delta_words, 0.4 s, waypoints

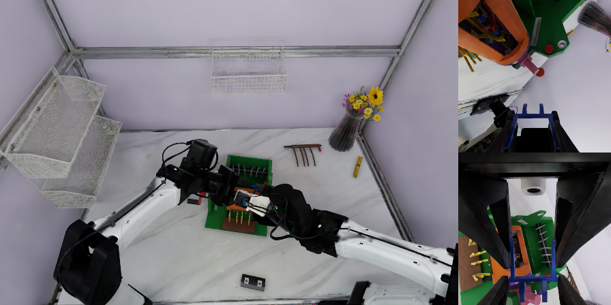R 82 674 398, -45 50 74, 35 -66 66, 48. L 48 665 407, 82 56 13, 35 -67 66, 43. Camera 878, 0 77 64, 100 0 0

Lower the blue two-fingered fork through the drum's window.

R down 1 near 1 open 12 L left 1 down 2 away 1 tipaway 0 close 43
